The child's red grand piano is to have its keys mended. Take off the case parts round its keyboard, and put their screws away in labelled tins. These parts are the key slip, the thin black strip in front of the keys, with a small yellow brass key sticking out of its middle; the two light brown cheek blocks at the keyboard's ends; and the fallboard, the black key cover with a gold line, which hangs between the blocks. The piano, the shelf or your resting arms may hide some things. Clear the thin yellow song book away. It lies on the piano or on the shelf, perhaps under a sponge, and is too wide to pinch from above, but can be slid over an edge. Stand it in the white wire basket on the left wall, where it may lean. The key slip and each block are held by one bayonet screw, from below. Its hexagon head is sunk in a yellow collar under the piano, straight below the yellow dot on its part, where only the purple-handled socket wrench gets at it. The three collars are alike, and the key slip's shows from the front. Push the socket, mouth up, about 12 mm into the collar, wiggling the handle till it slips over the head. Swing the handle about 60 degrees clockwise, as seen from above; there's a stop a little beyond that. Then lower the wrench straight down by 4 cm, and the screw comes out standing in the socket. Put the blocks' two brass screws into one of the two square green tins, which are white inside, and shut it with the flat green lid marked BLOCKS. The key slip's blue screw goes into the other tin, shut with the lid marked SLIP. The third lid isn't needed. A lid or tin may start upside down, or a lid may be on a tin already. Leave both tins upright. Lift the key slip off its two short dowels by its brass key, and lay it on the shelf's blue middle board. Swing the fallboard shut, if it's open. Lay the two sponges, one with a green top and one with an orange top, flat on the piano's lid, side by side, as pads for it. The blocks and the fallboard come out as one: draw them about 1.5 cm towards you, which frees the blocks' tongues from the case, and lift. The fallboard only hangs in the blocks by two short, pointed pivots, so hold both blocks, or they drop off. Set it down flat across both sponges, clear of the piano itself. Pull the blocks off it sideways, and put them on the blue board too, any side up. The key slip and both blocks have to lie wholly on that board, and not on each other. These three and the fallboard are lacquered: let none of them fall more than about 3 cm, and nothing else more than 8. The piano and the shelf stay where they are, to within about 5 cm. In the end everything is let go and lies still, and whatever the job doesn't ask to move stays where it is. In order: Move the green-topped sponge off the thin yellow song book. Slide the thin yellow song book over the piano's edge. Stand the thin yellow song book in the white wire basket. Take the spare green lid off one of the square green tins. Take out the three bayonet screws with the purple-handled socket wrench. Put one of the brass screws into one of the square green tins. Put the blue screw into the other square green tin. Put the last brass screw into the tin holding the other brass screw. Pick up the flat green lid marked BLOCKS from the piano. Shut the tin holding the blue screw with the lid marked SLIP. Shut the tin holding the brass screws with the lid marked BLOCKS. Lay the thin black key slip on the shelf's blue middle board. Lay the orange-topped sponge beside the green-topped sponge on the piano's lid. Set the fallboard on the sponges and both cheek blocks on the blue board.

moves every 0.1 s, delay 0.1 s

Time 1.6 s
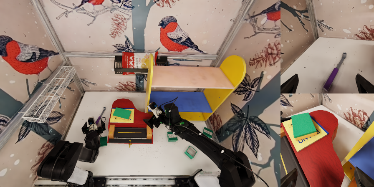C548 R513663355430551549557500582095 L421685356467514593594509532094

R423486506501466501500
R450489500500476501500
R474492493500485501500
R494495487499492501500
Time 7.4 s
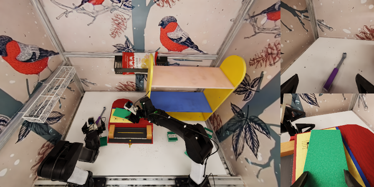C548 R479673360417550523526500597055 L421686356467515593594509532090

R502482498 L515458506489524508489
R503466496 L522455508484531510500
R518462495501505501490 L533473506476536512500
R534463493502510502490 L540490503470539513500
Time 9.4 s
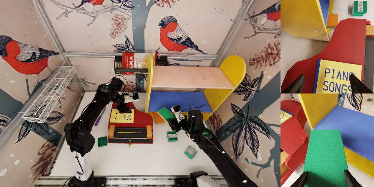C548 R552664350453556568583503555055 L491660367554583512508509401075

R499480504508500501490 L498502474490506502500
R500481504508500501490 L494493483494503499500
R500484503507500501490 L496492489496502498500
R500489502505501501490 L497491491497501498500
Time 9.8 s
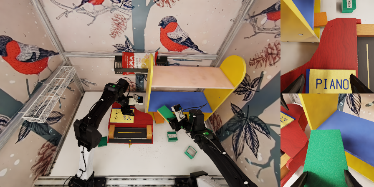C548 R551661350452553570583501556055 L493664363550586501500501400075

R500496501 L499491493498501498500
L501494494
R500503500 L501496496
R501504500 L501497498
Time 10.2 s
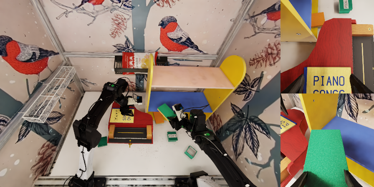C548 R551658351451549572583499556055 L492662361551586499499499400075

R501504500 L501498499
R501504500 L500498500
R501504500
R501504500
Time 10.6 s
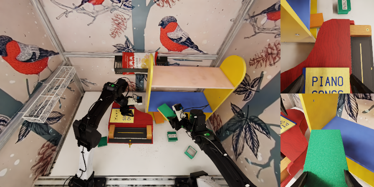C548 R551658351452549572583499556055 L492662361552586498499498400075

R501504499
R500504499
R500504499
R500504499
R500504499
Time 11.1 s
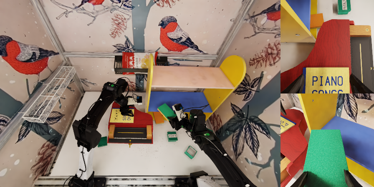C548 R551658351452549573583499555055 L492661360552585498499499400075

R500503499
R500503499
R500502499
R500502499
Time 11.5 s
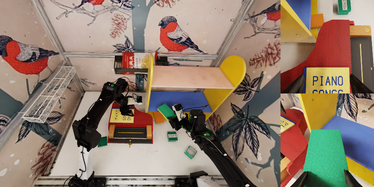C548 R551659351452550572583499555055 L492661361552585499499499400075

hold
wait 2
L503511501500498506500
L507521503499497513500
L510529504499497516500
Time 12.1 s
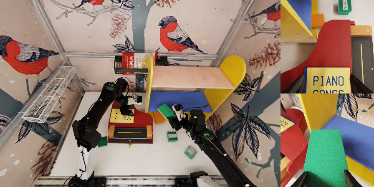C548 R551659351452550572583499555055 L492662361551586500499500400075

L514535504499498518500
L510538506499498514500
L505536511501497510500
L501532508500498506500
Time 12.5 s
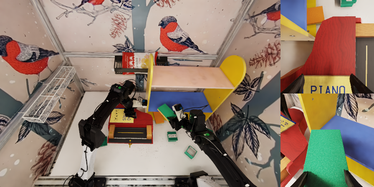C548 R551659351452550572583499555055 L497668360541591500498501400075

L500530503498500504500
L501519502499500503500
L501511502
L501506502
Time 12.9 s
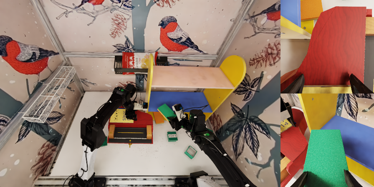C548 R551659351452550572583499555055 L497674361538592499499499400075

L500507501
L500507500
L500506500
L499505500
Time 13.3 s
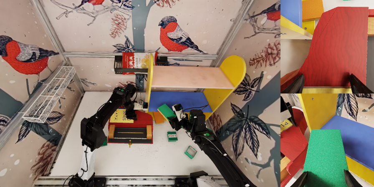C548 R551659351452550572583500555055 L497675361538592499499500400075

L498505501
L499504501
L499504501
L499504500
L499504501
L499504500
L488503498499501502500
L477503496498503502500
L472502493498506502500
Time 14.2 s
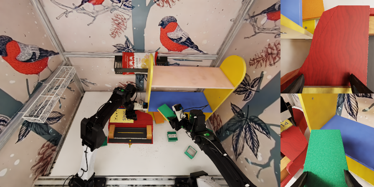C548 R551659351452550572583500555055 L497675361538593500499500400074

L468502491498509502500
L468502488498513502500
L470503485498517503500
L472499485500519503500
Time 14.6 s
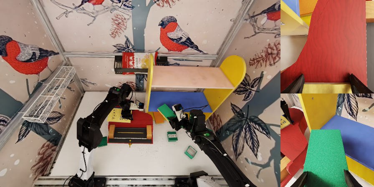C548 R551659351452550572583500555055 L490675361539592498492501400074

L472496486501521502500
L470501486499521503500
L469504486497522503500
L472504485497523503500
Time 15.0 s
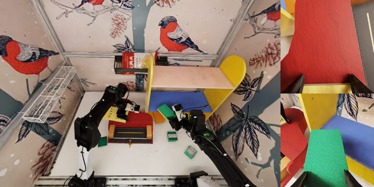C548 R551659351452550572583500555055 L484675360538592493475503403074

L475504485497524503500
L485504488497518501500
L491503490496512500500
L495503492496507500500
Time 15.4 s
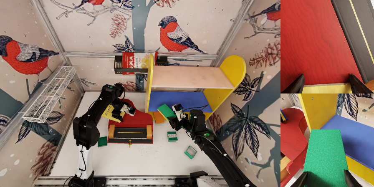C548 R551659351452550572583500555055 L478675357534593487458503409074

L496503494496504500500
L496503495496503500500
L496503495496502500500
L497503496496501500500
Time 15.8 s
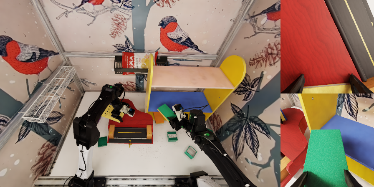C548 R551659351452550572583500555055 L478675357533593486455503411074

L498503496497501500500
L499503497
L500503497
L500502498
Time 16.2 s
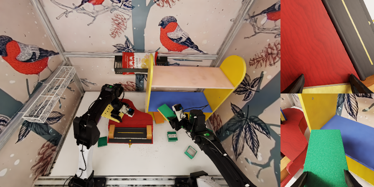C548 R551659351452550572583500555055 L477675356533593484454501411074

L500502498
L502491499498491498500
L503478501499483495500
L500472503499472490500
L497467505501465485500
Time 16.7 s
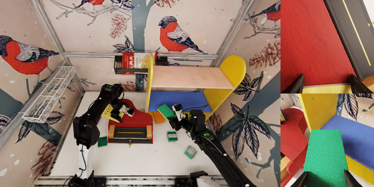C548 R551659351452550572583500555055 L476675356534592483460498408074

L494460504502461481500
L495453506505459478500
L497453506504461474500
L498456505502463472500
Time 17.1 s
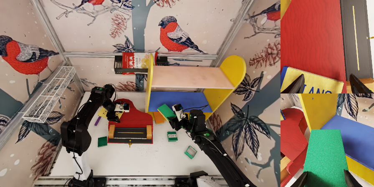C548 R551659351452550572583500555055 L470670354547588493496495400074

L496462503498466469466
L494467501496469467466
L493468499495472466482
L492467498495473465500
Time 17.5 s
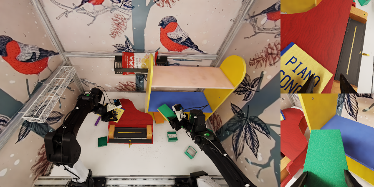C548 R551659351452550572583500555055 L464667351565576506531480407041

L492465497496474465500
L491465495496475465500
L489466496497476465500
L488467498497476465500
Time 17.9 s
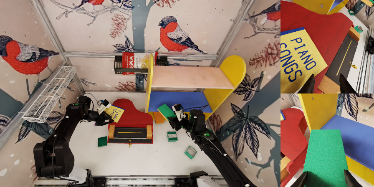C548 R551659351452550572583500555055 L458666347580557519549456425040

L486470500497476466500
L485471501497477466500
L483472503498477467500
L481472505498478468500
